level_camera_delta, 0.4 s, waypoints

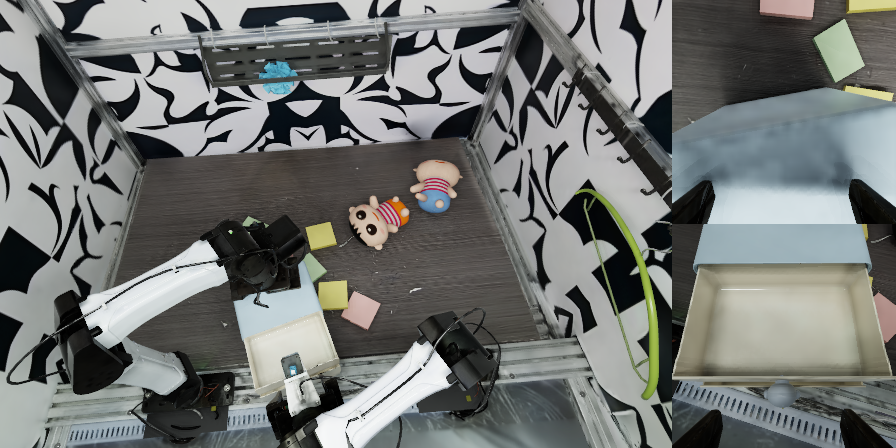R -80 739 117, -25 72 65, 94 1 35, 76. L -160 734 329, -1 98 21, 98 -3 18, 88. Camera 909, -2 83 55, 100 2 0

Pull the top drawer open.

R500501502502501500501 L498512497496500502500
